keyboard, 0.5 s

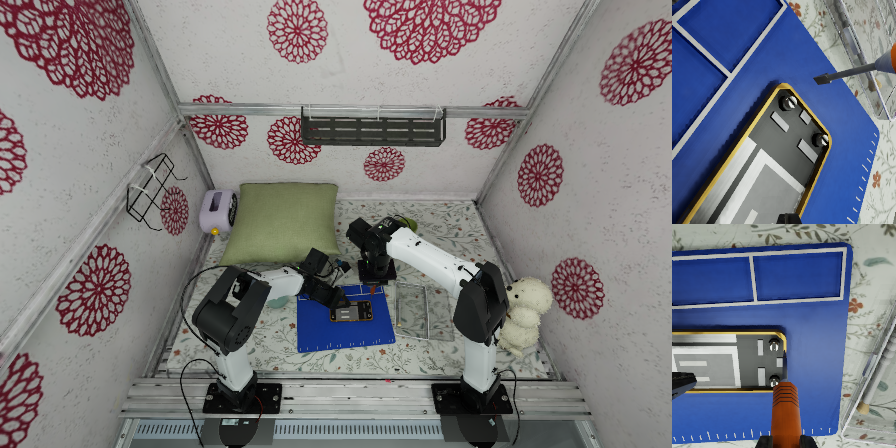R 125 741 407, 2 100 0, 100 -2 4, 13. L 48 823 380, 75 65 -10, 48 -65 -59, 0. Camera 868, 1 75 66, 100 -2 0

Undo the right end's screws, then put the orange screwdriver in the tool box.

R> a1 f1 x13 L> a1 f5 s1 k1
